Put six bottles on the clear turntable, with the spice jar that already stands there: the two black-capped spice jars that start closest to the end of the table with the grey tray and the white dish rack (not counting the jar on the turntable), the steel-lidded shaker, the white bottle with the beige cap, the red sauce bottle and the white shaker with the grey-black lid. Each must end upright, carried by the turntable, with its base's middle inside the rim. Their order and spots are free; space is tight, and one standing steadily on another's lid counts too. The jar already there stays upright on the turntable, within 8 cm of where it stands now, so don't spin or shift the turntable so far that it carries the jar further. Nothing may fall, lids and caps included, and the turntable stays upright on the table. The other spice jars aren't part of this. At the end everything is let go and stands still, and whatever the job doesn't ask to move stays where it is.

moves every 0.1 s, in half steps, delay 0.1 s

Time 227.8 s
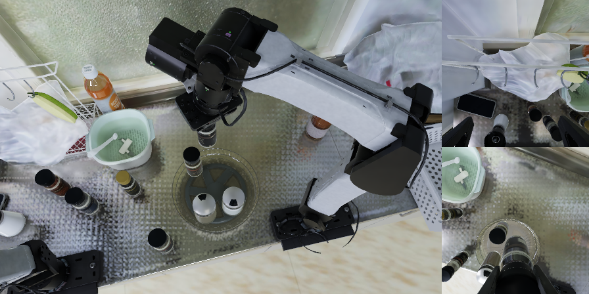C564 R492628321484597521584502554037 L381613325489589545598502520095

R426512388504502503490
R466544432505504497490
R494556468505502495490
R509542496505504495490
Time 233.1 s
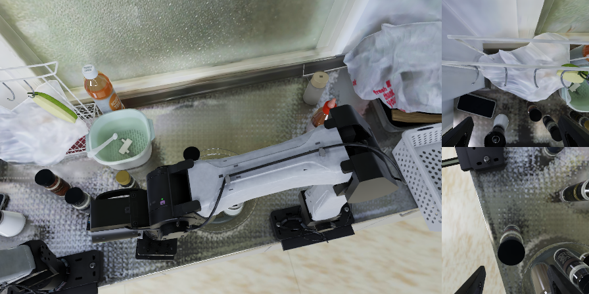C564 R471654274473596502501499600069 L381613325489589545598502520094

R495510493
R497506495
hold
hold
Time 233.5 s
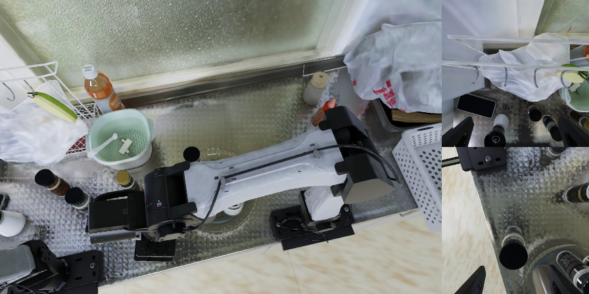C564 R471655273474597500501500600069 L381613325489589545598502520094

hold
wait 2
R490518498499500504500
R483536495497500507500
R487560495497500506500
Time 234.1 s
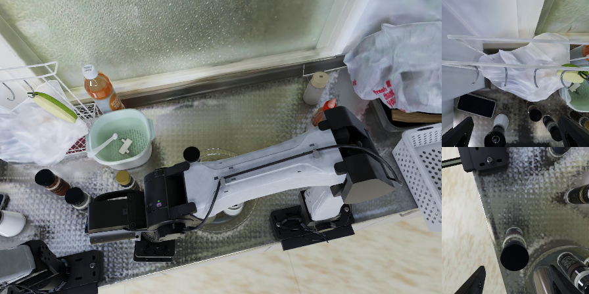C564 R470656273473596500500500600069 L381613325489589545598502520094

R494572497
R498560498500500502500
R500546500500500500500
R494518499499500504460
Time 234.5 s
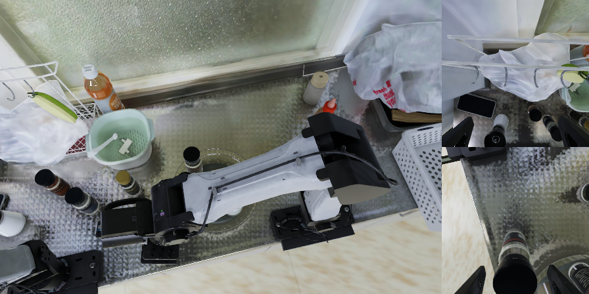C564 R471667273474597500500500600069 L381613325489589545598502520094

R492502499499500504460
R494498499499500504460
R496498501500500502463
R496498501500500502464
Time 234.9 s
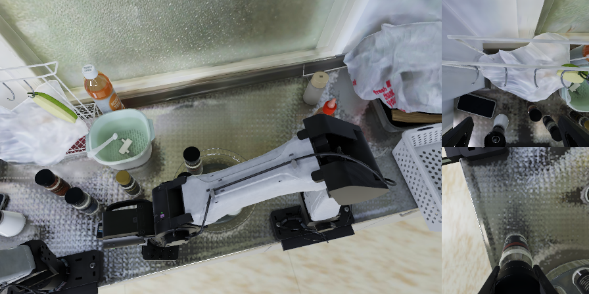C564 R470668272473596499500501600037 L381613325489589545598502520094

R498498500500500502464
R518484503501500492490
R537472507503500484490
R548422515503500482490
R545376519503500484490
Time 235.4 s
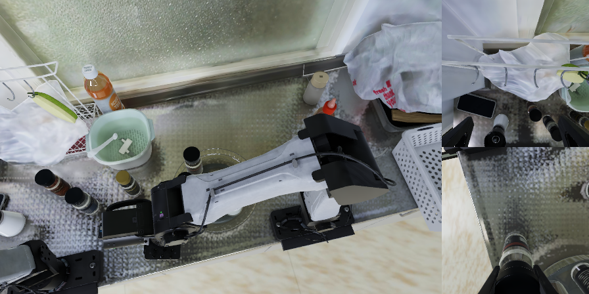C564 R473667273478597500500500600037 L381613325489589545598502520094

R544338535501500492490
R553322551500502498490
R576340582500506500490
R591360599500508500490
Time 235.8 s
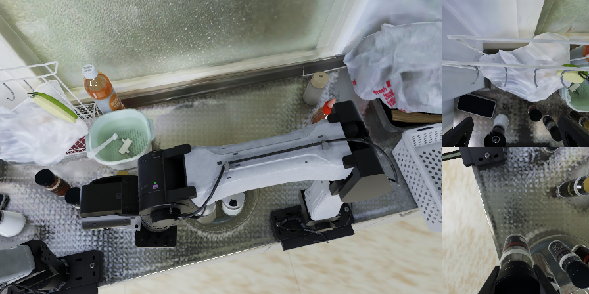C564 R473648276478598499500501600037 L381613325489589545598502520094

R604398617500512500490
R605422624500512500490
R604448628500512502490
R600462629501510506490
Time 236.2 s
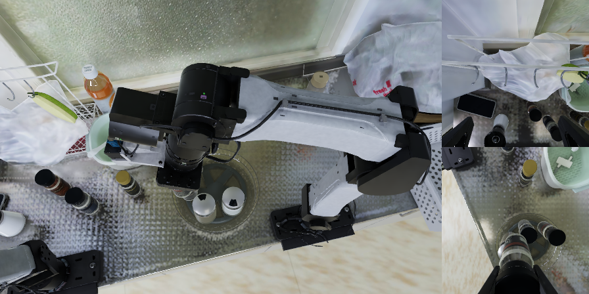C564 R484630295476597502510500599037 L381613325489589545598502520094

R587488618502510509490
R579514607505508507490
R556540559500504502490
R532550522498502502490
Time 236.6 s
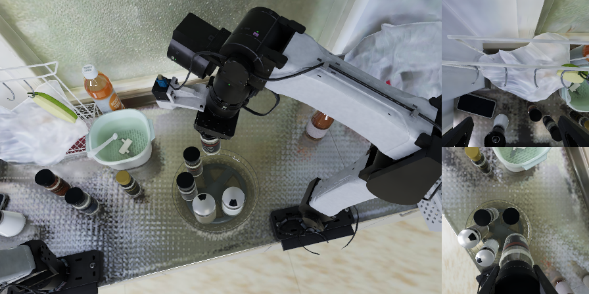C564 R500629320476597506526500597037 L381613325489589545598502520094

R510530500
R501506494500498508490
R496484497504498511490
R499484496504498511490
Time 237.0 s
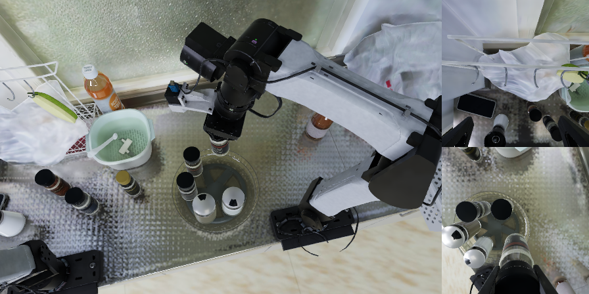C564 R503636322478598504526501597037 L381613325489589545598502520094

R501486494502498509490
R503488493501500506490
R503490494
R503494496
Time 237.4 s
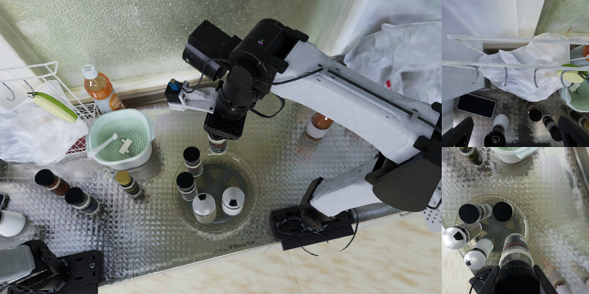C564 R503635321475597506525501597037 L381613325489589545598502520094

hold
hold
hold
R494516509503500505490
R486532518506500509490
